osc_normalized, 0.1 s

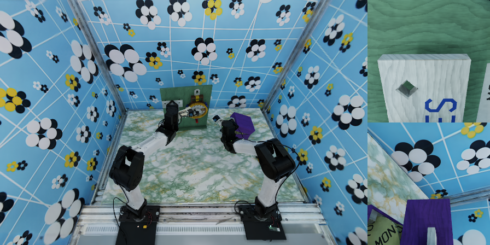R 489 -229 154, 89 -39 -22, 2 -45 89, 14. L 508 141 285, 99 7 -10, -10 0 -99, 45. Camera -129 66 893, 64 1 -77, 0 -100 -2

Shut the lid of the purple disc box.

[0.000, 0.029, -0.059, -0.110, -0.003, 0.000, 0.71, 0.000, 0.000, 0.000, 0.000, 0.000, 0.000, 1.00]
